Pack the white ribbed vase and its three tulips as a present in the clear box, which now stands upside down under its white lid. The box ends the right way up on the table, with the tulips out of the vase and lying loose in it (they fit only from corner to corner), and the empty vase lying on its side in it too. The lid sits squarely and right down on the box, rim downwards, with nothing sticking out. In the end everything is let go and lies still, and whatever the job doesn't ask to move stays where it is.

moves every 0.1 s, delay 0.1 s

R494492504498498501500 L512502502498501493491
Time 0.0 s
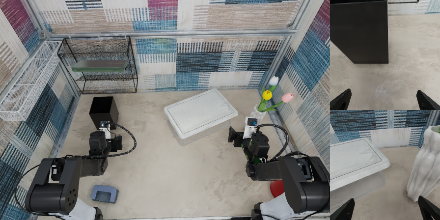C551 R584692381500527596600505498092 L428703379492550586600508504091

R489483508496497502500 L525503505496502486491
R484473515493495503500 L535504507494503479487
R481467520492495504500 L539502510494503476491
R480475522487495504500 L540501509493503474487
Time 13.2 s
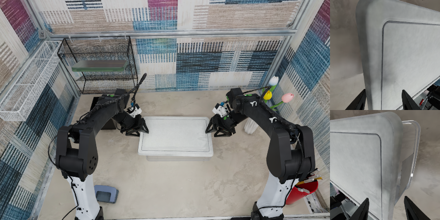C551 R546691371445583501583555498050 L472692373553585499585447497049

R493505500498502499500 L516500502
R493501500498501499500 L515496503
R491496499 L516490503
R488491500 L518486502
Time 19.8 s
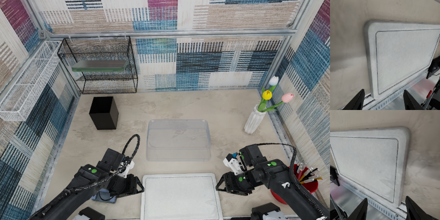C551 R551703315443582503582557504054 L469702315555583505583445500054

R495500539522494509506 L508495540522507491506
R496499544526494511508 L507496547525507489508
R496497547528494512506 L506499547526508489505
R496494547529493512509 L505501544527509488508
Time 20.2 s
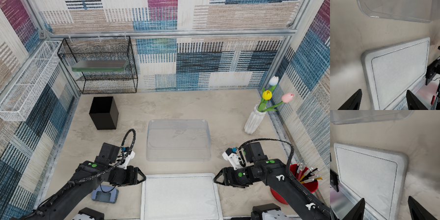C551 R551705324437577513578561513063 L470701325562577516579440488063

R496492547531493512506 L505501541528509488506
R497490546532492512508 L505500540529509488509
R497489546532492511506 L505498539530509488506
R498488545533492511509 L504496539531509488508
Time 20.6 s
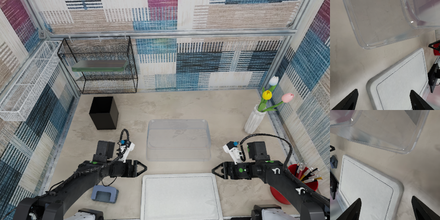C551 R551706337428563528569565531075 L470703339571564529570436469075

R498487545533491511506 L504495537531510488505
R499487534527493508500 L505493526525508491500
R499487531525493507505 L505492522524508492506
R499488528524493506505 L504492519522507493506
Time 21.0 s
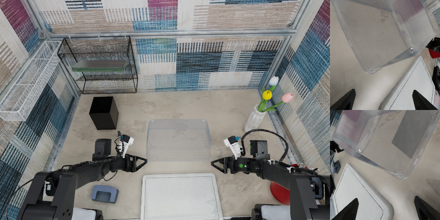C551 R551706346421549536561563548082 L470704348579550537562438451082

R500492526521494506500 L502497518519506493500
R500493520517495504500 L502498511515505495500
R499491518517496504506 L502497508514505496506
R499493516515496503506 L502497507513504496506
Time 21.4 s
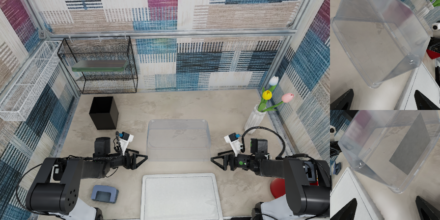C551 R551706352417540539556560557087 L470704354582541540557442442088

R500496514513496503500 L501500506511504496500
R501497513512497503500 L501501506510504497500
R501497514512497503500 L501500505510504497500
R501497514512497502500 L501500507510504497500
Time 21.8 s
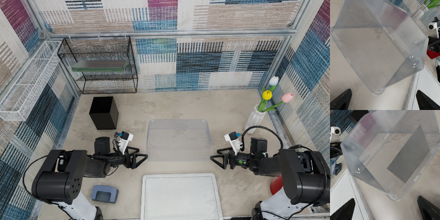C551 R551707354415536539553558562090 L470706356584536540554444437090

R501496512510497502500 L501498506509503497500
R501494510509498501500 L501496504508502498500
R501493509508498500500 L502493502507502499500
R501493508507499500500 L501495501505501499500
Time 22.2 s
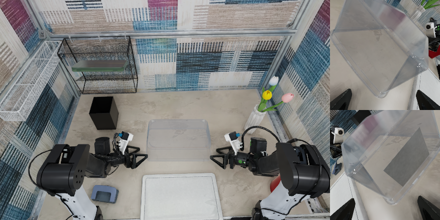C551 R551708356414532539551556565090 L470707357586533540552446434090

R501494507506499500500 L501497500504501499500
R501495507505499500500 L501497500503501499500
R501496506504499500500
R501498505 L501501498
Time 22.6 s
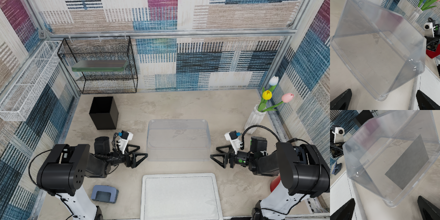C551 R551706357414531540550554568090 L470705358586530541551448431090

L500502498
L500503497
L500502497
L500502497
